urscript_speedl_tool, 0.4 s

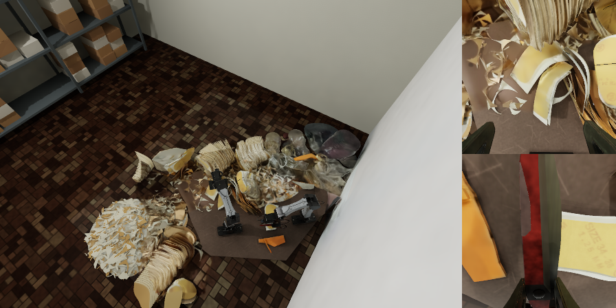R 342 1881 583, 0 100 1, -5 -1 100, 29. L -98 1652 821, -8 88 47, 99 1 16, 92. Camera 1973, 0 83 55, 100 0 0

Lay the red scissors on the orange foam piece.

speedl(in_tool([0.033, -0.139, 0.013, -0.02, 0.00, -0.18]), a=5) # right
rq_move(207) # right
speedl(in_tool([0.000, 0.000, 0.000, 0.00, 0.00, 0.00]), a=5) # left
rq_move(0) # left
